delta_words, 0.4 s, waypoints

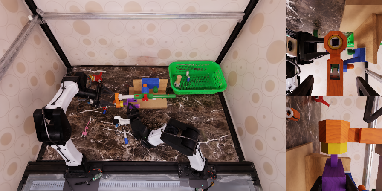R -74 784 415, -29 5 95, -3 -100 5, 28. L -181 722 432, 87 48 3, -2 -2 100, 64. Camera 912, 0 85 53, 100 0 0

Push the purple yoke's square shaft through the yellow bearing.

R left 13 down 1 tipaway 0 close 4 L right 0 tipaway 0 open 1
